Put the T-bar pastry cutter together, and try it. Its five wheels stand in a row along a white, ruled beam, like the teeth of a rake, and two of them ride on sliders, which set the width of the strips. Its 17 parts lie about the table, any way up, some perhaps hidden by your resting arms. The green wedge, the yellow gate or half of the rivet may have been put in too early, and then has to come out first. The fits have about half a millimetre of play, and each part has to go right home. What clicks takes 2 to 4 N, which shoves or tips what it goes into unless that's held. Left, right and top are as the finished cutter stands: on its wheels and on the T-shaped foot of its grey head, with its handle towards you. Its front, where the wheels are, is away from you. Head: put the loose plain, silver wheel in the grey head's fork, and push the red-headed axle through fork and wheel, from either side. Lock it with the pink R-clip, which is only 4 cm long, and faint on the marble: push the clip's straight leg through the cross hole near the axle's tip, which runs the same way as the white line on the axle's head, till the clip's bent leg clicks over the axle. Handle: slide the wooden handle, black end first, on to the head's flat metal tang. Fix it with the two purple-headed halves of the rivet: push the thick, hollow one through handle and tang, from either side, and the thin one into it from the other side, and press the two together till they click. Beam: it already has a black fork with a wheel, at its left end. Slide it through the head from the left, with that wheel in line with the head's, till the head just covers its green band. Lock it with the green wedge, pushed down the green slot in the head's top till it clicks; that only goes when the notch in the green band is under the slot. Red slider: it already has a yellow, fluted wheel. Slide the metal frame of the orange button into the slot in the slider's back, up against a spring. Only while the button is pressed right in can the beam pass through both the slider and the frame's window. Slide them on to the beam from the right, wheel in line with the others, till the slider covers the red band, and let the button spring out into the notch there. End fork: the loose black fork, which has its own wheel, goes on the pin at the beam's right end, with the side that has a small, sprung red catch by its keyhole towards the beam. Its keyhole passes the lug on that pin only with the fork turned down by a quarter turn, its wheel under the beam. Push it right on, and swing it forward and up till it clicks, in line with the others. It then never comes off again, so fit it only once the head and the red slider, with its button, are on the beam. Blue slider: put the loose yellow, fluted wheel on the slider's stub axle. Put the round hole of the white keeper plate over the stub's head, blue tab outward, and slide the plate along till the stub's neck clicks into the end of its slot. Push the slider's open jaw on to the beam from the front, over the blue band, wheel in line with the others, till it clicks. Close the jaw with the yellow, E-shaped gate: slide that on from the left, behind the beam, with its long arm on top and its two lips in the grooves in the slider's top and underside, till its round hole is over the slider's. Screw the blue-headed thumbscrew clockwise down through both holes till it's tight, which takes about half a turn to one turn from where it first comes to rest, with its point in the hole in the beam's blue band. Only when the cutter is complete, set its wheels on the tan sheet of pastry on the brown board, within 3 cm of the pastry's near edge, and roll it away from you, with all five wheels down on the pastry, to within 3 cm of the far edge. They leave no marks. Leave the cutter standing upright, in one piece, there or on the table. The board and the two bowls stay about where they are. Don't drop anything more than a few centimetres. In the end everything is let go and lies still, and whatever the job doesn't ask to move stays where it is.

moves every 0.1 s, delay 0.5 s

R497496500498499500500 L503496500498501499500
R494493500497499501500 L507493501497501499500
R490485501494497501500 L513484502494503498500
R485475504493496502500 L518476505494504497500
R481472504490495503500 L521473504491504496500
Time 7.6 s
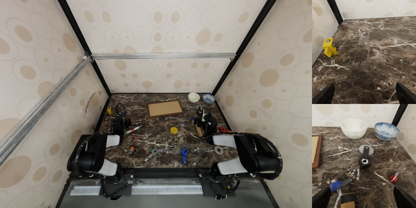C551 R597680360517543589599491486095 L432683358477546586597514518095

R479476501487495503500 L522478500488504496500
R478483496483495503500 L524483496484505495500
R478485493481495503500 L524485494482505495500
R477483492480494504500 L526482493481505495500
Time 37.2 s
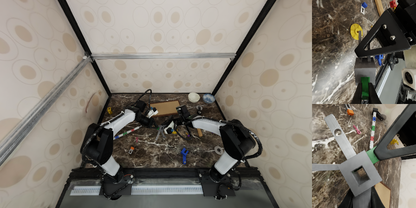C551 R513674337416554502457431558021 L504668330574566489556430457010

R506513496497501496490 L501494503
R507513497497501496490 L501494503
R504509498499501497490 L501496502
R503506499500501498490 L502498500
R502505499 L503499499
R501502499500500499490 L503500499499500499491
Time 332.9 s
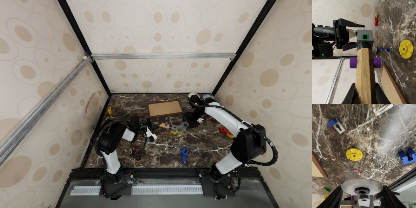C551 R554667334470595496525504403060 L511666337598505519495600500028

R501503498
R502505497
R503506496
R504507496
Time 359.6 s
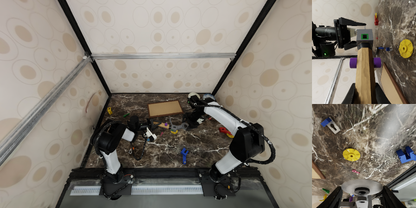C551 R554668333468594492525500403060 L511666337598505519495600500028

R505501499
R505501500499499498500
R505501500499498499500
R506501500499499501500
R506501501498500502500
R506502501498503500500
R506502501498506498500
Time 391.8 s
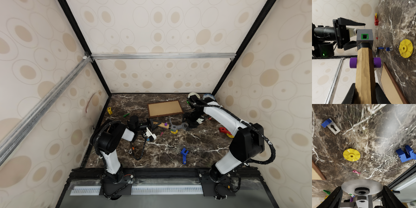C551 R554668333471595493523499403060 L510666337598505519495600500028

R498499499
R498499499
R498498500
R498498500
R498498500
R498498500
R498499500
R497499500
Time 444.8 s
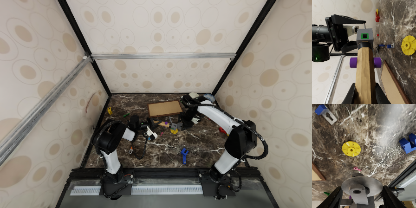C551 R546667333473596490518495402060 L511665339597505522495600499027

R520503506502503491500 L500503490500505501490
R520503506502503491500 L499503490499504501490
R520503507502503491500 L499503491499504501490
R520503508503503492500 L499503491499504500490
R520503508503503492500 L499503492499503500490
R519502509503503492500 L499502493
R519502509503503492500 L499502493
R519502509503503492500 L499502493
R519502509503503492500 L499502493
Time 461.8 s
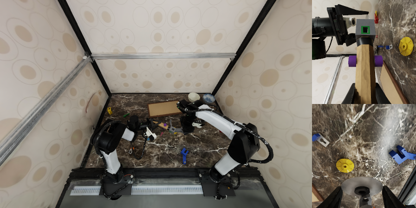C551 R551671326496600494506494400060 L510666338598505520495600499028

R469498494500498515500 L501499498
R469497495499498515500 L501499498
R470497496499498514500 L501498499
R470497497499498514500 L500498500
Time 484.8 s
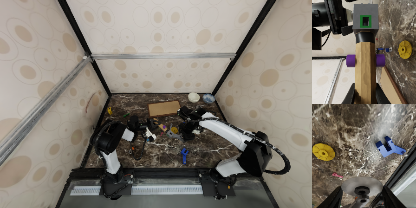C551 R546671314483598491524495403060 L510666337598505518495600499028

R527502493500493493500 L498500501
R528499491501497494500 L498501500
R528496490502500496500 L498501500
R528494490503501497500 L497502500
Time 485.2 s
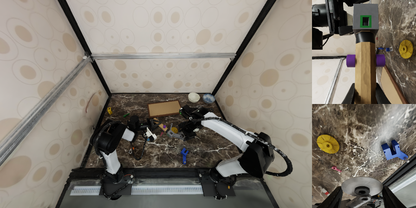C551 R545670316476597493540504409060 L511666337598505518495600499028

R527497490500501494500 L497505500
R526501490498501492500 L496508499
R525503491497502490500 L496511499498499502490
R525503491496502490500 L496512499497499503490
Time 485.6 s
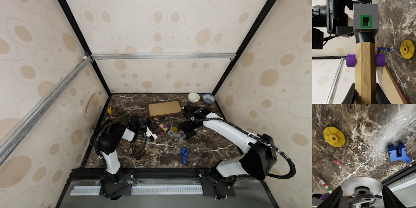C551 R545669317470595497546511412060 L511664337598504518496600500028

R525504491496502490500 L496511499498499503490
R525504491496502490500 L496512499497499503490
R525504491496502490500 L495512499497499503490
R525504491496502490500 L495512499497499503490
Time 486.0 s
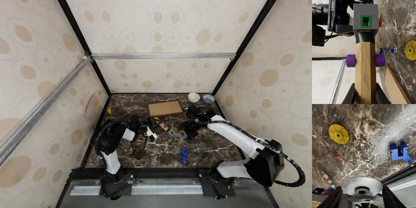C551 R546667316467594500546516413060 L512663337598502517498600501028

R525504491496502490500 L496512499497499503490
R524504491496502490500 L496512498497499503490
R521504491497502490500 L496512498497500503490
R517504492497501492500 L495512499497499503490
R515504492497501492500 L495512498497500503490
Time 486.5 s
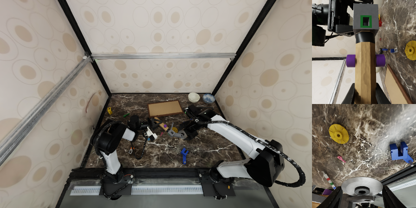C551 R546667317466594500546516413060 L512663337598502517498600502028

R514505492497501493500 L496512498497500503490
R514505492497501493500 L496512498497500503490
R514505492496501493500 L496512498497500503490
R513505493496501493500 L496512498497500503490
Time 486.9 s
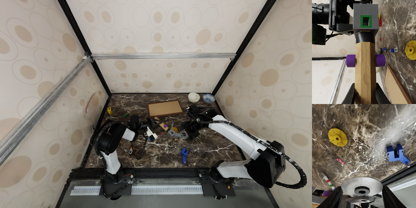C551 R549667316469595500545515412060 L512663337598502517498600502028

R513504493496501493500 L496512498497500503490
R512504493497501493500 L496512498497500503490
R512505493497501493500 L496512498497500503490
R512504493497501493500 L496511498498500502490
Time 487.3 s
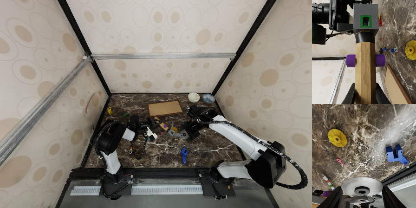C551 R549667316469595500545515412060 L512663337598502517498600502028

R512504494497501493500 L496510499498499502490
R511503494497501494500 L496510499
R511503494497501494500 L496510499
R511503494497501494500 L496510499
R511503494497501494500 L496510499
R511503494497501494500 L496510499
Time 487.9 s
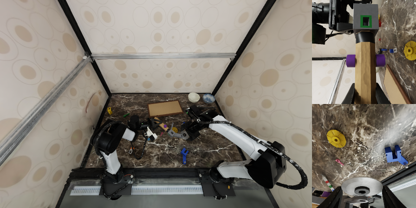C551 R549667316469595500545514412060 L512663337599503517497600501028

R510503495497501494500 L496509499
R508502496498500496500 L497507500
R504501498498500497500 L498505501
R502500499 L500502502
L502493501
R500500502 L503488501502502497490
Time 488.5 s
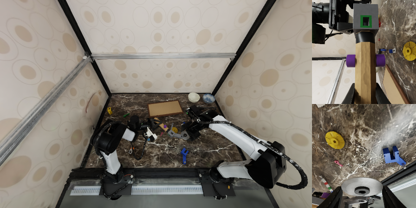C551 R551668315472596499545512412060 L511664336598503517496600500028

R499501503 L503487500502502497490
R499501503 L503486500501502496490
R499501503 L504485500501502496490
R499501503 L504485500502502496490
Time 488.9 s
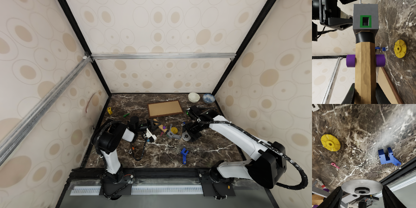C551 R552668314474597497546509411060 L510669337598508520492600498028

R499501503 L504485500502502496490
R499501503 L504485500502502496490
R499501503 L504485500501502496490
R499501503 L504485500501502496490
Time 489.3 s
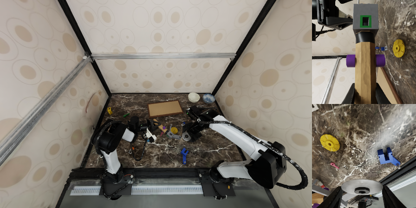C551 R552668314474597497546509411060 L510669337598509520492600498028

R499501503 L503485500501502496490
R499502502 L503485500502502496490
R499502501 L504485500502502496490
R499502501 L504485500502502496490
R500502501 L503485500502502496490
R500502501 L503485500502502496490
R500502501 L504485500502502496490
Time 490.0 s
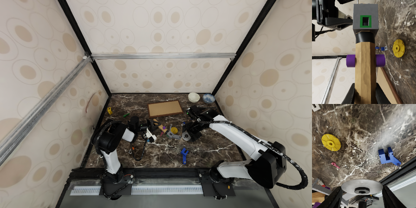C551 R552667314474597497546510411060 L510670337598509520492600498028

R500502501 L504485500502502496490
R500502501 L503485500502502496490
R500503501 L503485500502502496490
R500502501 L504485500502502496490
R500502500 L504485500502502496490
L504485500502502496490
L503485500502502496490
R501502501495501503500 L503485500502502496490
R503502502489501506500 L503486500502502496490
R503501502490501505500 L503487500502502497490
R500500497493499504500 L503487500502502497490
R498499493496498503500 L503488500502502497490
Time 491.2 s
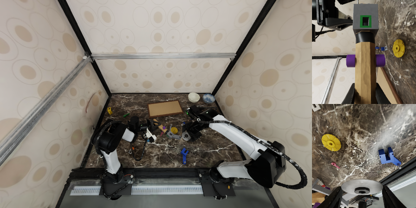C551 R552667314474597497546509412060 L510669337598508520492600498028

R498499493497499502500 L503488500502502497490
R498499494497499501500 L503488500502502497490
R499499495 L503488500502502497490
R499499495 L503488500502502497490
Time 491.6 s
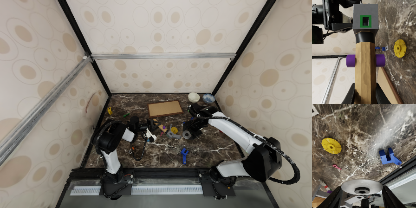C551 R554668317471595491543505410060 L510669337598508520492600498028

R499500495 L503488500502502497490
R499500495 L503491499502502498490
R499500495 L502494498
R499500495 L501496498
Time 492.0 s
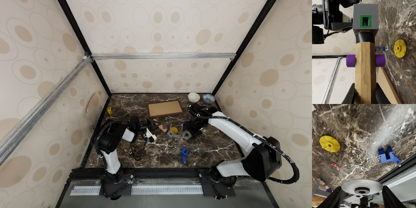C551 R553668316470595490544505410060 L510669337598508520493600497028

R499500496 L501496499
R499500496 L501496499
R499500496 L501496499
R499500497 L501496499
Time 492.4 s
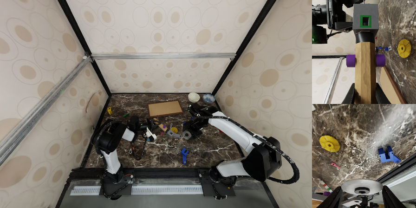C551 R553668316470595490544504410060 L510667337598506519495600498028

R499501497 L501496499
R499501497 L501497499
R499500497 L501497499
R499500497 L501497500
R499500498 L500497500
R499500498 L500497500
R499500498 L500497500
R499501497 L500497500
R499501497 L500497500
R500501498 L500498500
R500501498 L500498500
R500501498 L500498500
R499503498 L500498500
R498504499497500500500 L500497500
R497504499 L500498500
R497503499 L500498500
R496500498
R494499498
R492500497
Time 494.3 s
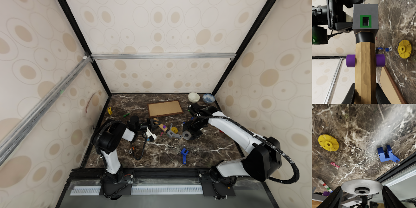C551 R553668315470595489544503410060 L511666337598505519495600499028

R491500497
R491500498
R491500499
R490500499
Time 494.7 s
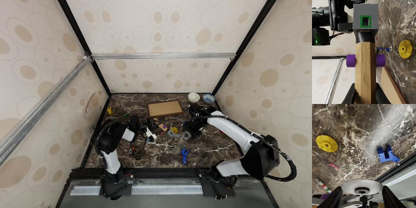C551 R553668315470595487544502410060 L511666337598505519495600499028

R490500499
R492500500
R494500501
R495501502
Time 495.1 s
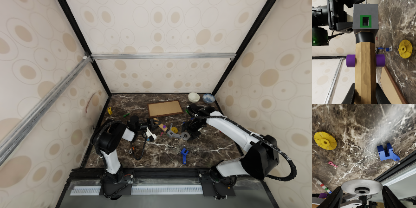C551 R551668314470595487545502411060 L511666337598505519495600499028

R496501502
R496501502
R496501502
R496501501
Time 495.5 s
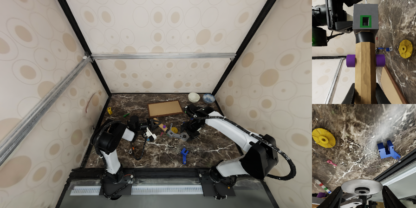C551 R549668314471595486545501411060 L511666337598505519495600499028

R496500502
R496500501
R496500501
R496501501
R497501501
R497501501
R497501501
R497501501
R496500501501507501500
R495499501501512501500
R496498500500517501500
R498498498500519500500
R500498498500515500500
R501499498501510500500
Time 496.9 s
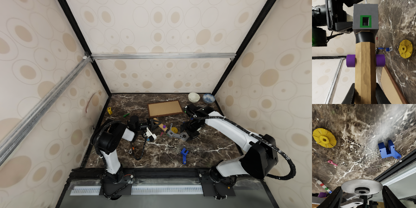C551 R549668314470595487543501410060 L511666337598505519495600499028

R502500499501505500500
R503501498501503499500
R502501498
R503501498
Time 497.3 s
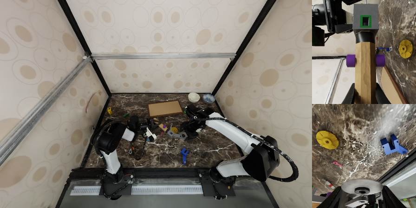C551 R547667314468594491530501404060 L511666337598505519495600499028

R503501498
R503501498
R503501498
R503501498
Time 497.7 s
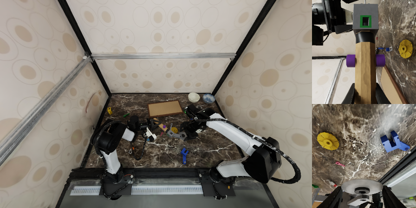C551 R547667315467594492526501403060 L511666337598505519495600499028

R503500498
R502500499
hold
hold
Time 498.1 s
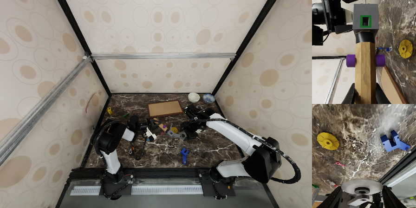C551 R547667315467594492525501403060 L511666337598505519495600499028

hold
hold
hold
hold
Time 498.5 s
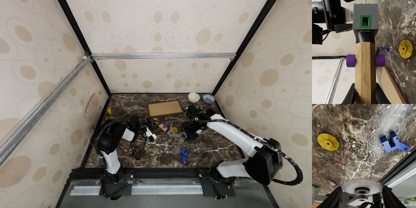C551 R547667314467594493525502403060 L511666337598505519495600499028

R499500500
hold
R498500500
R498500500
R497500500
R497500500
R496499500
R496499500
R495499500
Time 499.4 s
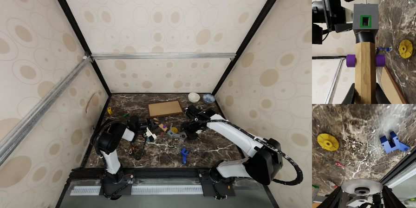C551 R547668314468594493525502403060 L511666337598505519495600499028

R494499500
R494499500
R493499500
R492499500
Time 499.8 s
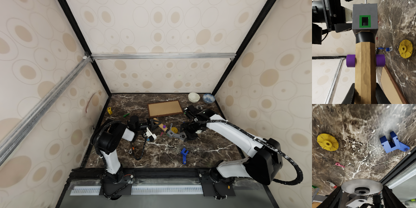C551 R547668314469595494525502403060 L511666337598505519495600499028

R492499500
R492498500499499503500
R492498500499499503500
R492498500499499503500
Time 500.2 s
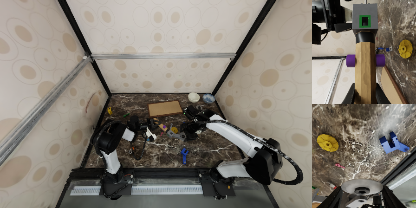C551 R547668314470595494524502403060 L511666337598505518495600499028

R492498500499499503500
R492498500499499503500
R492498500499499504500
R492498500500499503500
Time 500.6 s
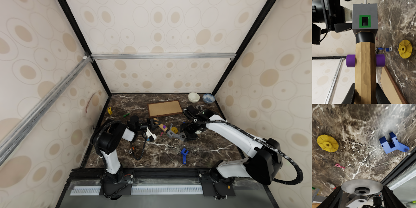C551 R547668313471595494524502403060 L510666337598505518495600499028

R493498500499499503500
R493499500499499503500
R494499500499499503500
R494498500499499503500
R494499500499499503500
R494498500499499503500
R494498500499499503500
R494498500499499503500
R493499500499499503500
R493498501499499503500
R494498500499499503500
R496499500499499503500
R497499501499499503500
R497499501499499503500
R497499501499499503500
R497499501499499503500
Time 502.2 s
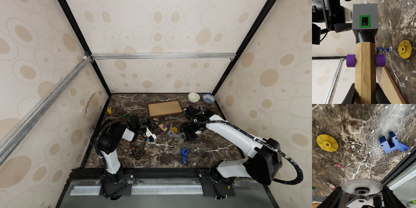C551 R546668313471595494524502403060 L510666337598505518495600499028

R497498501499499503500
R497498501499499503500
R497498501499500503500
R497498501499500503500
R497497501499500503500
R497497501499500503500
R497497501499500503500
R497497501499500503500
R497497502499500503500
R497497501500499503500
R497498501500499503500
R497498501
R497498501
R497498500
R498498500
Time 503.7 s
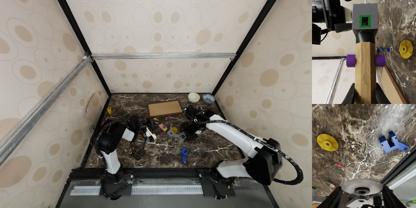C551 R546667313470595494524502403060 L510666337598505518495600500028

R497498500
R497498500
R498498500
R498498501
R497498500
R497498500
R497498501
R498498501
R498498500
R498498500
R498498501499500503500
R498498501499500503500
R499498501
R503499501 L501500497
R504499502500500500500 L501500496
R505499503 L501500496
R505499502 L501500496
R506499503 L501501496
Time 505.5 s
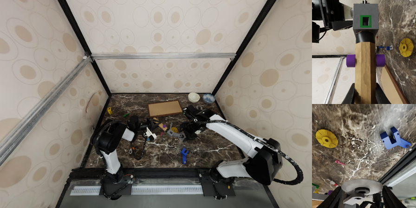C551 R544667313466594493525502403060 L510666338598505520495600499028

R506499503500500499500 L501501496
R506499503 L501501497
R506499503 L501501497
R506499503499501499500 L501501497
